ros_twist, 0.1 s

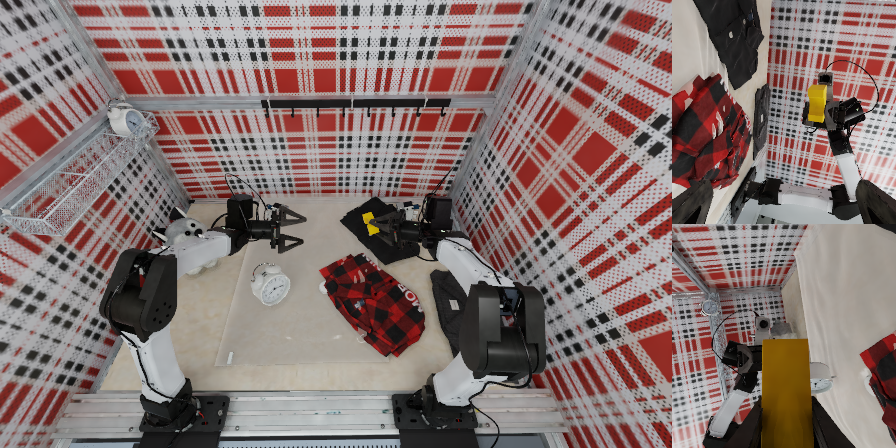R 424 -181 225, 43 86 -29, -14 -26 -96, 29. L 431 37 196, 11 -98 -19, 11 -18 98, 93. Camera -48 -67 793, 65 0 -76, -1 -100 -1

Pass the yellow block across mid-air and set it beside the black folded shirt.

right_twist: {linear: {x: 0.071, y: -0.116, z: -0.051}, angular: {x: -0.52, y: -0.05, z: -0.11}}
right_gripper: {position: 0.000}
left_twist: {linear: {x: -0.025, y: 0.093, z: -0.009}, angular: {x: 0.52, y: -0.35, z: -0.34}}
left_gripper: {position: 0.093}
